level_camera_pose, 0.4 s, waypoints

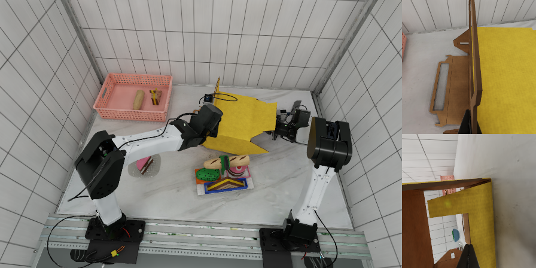R 270 807 609, -80 30 53, 24 95 -18, 0. L 33 683 528, 22 59 78, 97 -4 -24, 2. Camera 856, 1 83 56, 100 -1 0
R567702402420530553524595482000 L508671382522559578597496476002

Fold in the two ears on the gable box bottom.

R577697412419513557511599493000 L504670385513557581599501484000
